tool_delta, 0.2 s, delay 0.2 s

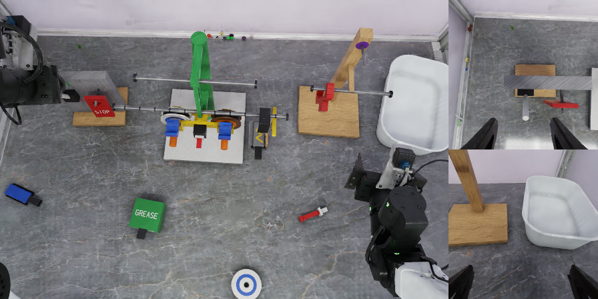R 337 719 222, 23 38 89, 97 -8 -22, 92. L -350 604 346, -2 86 51, 100 0 3, 57. Camera 817, 0 94 33, 100 0 0

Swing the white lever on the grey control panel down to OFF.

L487508540498494501499
